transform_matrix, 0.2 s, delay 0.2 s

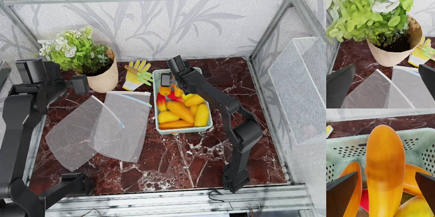R 457 -124 112, 61 -4 -79, -9 -100 -2, 79. L 353 312 285, 76 2 -65, 3 -100 1, 86. Camera -40 -22 834, 43 -1 -90, -4 -100 0
right matrix: 0.785 -0.089 0.613 0.457 -0.080 -0.996 -0.042 -0.124 0.615 -0.016 -0.789 0.112; gripper: 0.079
left matrix: 0.647 0.035 0.762 0.353 0.031 -0.999 0.019 0.312 0.762 0.011 -0.648 0.285; gripper: 0.086

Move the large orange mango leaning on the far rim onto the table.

right matrix: 0.787 -0.083 0.611 0.477 -0.072 -0.997 -0.043 -0.126 0.612 -0.010 -0.791 0.076; gripper: 0.080
left matrix: 0.646 0.034 0.762 0.353 0.031 -0.999 0.019 0.312 0.763 0.011 -0.647 0.285
